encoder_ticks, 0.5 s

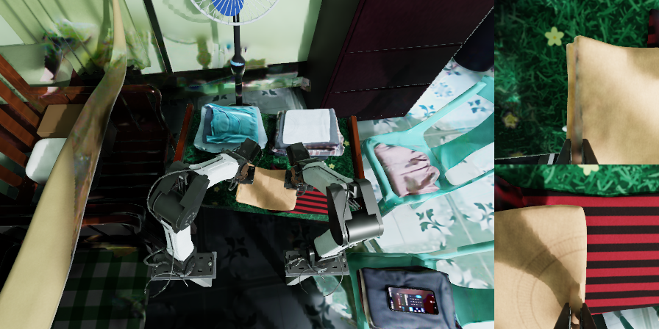R joints 12 88 43 -33 8 22, 279 -187 101, 23 -9 -97, -21 -98 4, 9. L joints -35 104 61 -31 -7 -23, 314 24 107, 29 -6 -95, -21 -98 0, 9. Camera -139 17 1029, 48 -2 -88, -3 -100 0
2179,3053,2540,1677,2143,2300,9,1650,3230,2740,1692,1974,1791,9

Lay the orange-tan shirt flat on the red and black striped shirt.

1864,3027,2520,1746,2034,1998,0,1490,3398,2979,1605,1911,1596,0
